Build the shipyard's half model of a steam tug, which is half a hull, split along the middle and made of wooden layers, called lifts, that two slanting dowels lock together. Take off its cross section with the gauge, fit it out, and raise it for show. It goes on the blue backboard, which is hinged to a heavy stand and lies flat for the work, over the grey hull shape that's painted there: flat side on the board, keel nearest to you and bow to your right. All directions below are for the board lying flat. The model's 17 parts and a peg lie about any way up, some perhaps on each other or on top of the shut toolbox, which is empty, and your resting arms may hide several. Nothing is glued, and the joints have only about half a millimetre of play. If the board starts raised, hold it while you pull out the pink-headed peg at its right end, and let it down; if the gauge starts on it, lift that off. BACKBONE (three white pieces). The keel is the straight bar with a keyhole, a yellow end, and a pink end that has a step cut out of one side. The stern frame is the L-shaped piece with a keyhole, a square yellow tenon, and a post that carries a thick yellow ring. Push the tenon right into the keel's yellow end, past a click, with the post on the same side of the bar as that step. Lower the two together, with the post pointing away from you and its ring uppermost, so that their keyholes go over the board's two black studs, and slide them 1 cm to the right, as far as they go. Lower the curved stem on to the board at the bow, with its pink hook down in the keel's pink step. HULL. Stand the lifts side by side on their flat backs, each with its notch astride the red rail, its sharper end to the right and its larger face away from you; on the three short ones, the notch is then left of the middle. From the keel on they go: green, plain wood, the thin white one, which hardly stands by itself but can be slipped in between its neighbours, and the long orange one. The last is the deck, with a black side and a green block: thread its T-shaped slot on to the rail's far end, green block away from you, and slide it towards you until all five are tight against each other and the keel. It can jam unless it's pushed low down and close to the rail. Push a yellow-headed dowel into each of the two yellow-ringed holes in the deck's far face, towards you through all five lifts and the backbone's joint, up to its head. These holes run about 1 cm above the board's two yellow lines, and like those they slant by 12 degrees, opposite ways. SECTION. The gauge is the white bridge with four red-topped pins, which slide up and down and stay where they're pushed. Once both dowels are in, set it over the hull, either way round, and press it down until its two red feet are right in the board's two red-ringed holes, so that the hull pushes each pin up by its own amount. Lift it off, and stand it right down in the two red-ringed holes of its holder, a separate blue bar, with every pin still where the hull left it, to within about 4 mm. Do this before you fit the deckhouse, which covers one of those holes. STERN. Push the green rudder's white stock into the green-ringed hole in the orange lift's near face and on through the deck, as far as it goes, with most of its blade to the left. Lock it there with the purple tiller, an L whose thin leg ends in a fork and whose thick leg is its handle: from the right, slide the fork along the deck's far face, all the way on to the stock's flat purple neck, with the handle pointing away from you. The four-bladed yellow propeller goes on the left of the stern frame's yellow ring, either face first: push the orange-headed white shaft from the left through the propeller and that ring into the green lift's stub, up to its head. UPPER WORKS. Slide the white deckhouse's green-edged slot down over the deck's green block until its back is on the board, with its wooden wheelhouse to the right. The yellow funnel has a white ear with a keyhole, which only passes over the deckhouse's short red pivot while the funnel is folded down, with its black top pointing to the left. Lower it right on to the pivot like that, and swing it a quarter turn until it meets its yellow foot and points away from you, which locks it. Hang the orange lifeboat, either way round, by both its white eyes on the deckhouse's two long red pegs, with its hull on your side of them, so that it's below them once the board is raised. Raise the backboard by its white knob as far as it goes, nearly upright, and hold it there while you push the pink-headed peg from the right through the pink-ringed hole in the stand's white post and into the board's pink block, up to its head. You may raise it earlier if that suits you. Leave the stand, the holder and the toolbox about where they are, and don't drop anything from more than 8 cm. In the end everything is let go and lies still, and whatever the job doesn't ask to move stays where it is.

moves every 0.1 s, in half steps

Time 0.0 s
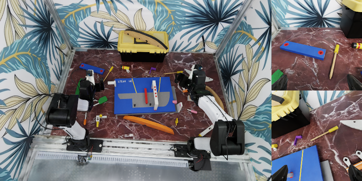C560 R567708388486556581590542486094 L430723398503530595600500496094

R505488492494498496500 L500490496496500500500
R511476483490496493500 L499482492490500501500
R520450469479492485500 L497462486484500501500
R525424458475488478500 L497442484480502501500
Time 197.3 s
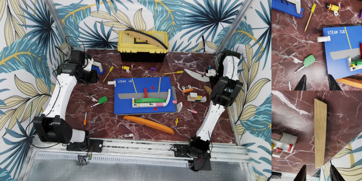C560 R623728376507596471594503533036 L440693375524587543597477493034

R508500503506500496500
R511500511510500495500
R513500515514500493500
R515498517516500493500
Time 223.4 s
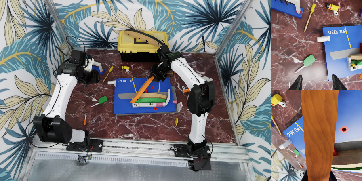C560 R519712388452587509572545447020 L442694374524587542597479490047

R516534589499542514490 L598528504520532531500
R478546564501524512490 L623538506529538540500
R457542543505510510490 L633538515535538546500
R456536529505504508490 L630538526539536550500
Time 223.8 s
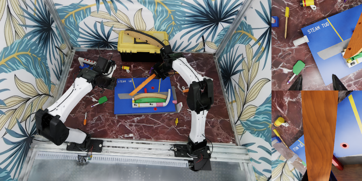C560 R521719396452586514563545437020 L466699371521587545592498461047

R467522524505502508490 L626542534543534551500
R477512524506502506490 L626542534543534551500
R483508521506502506490 L618530534543534547500
R483508519504500506490 L610518535543532541500
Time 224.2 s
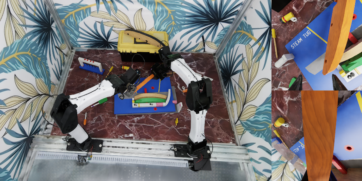C560 R519720397451586515562546436020 L488710371511584553577527442047

R485506517504500506490 L591500536540526531500
R485504517504500506490 L576492531536522526500
R485504515504500504490 L552490529527516520500
R487502511 L538490524521512515500
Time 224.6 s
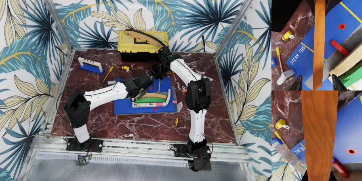C560 R518721398451586516561547436020 L500712374509578562564543436047

R488498507 L517490519517506511500
R492492505 L509490515512502507500
R496490504 L507490512510500503500
R498490502 L507492512508500501500
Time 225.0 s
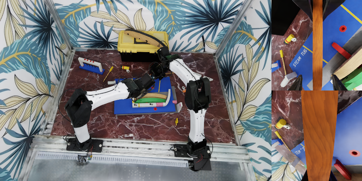C560 R517722399450585516561548437020 L501711375508576565562547437047

R498494500 L507492510506500502500
R500496498 L507494508506500502500
R500496500 L505496508
L504498504
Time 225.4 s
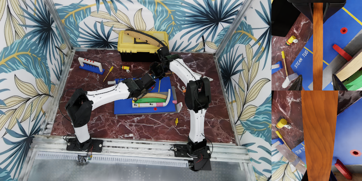C560 R517721399450585516561548437020 L502711375508575566561549438047

hold
hold
hold
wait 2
L503516514
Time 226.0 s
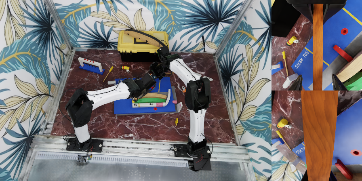C560 R517721399450585517561548437020 L502711376508574567561549438047

L506530528502502500500
L504530528
L502534528
L496534528
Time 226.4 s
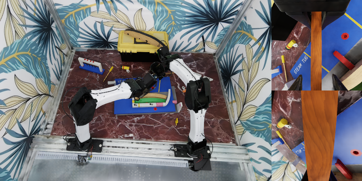C560 R517721399450585516561548437020 L505713379509572568561550439047

L493534522
L493538518
L493536514
L493534512
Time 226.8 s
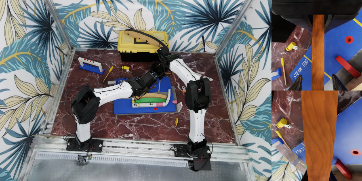C560 R517721399450585516561548437020 L505716383509572569561551439047

L490532507494502500500
L490532507494502500500
L490532507494502500500
L491534509494500500500
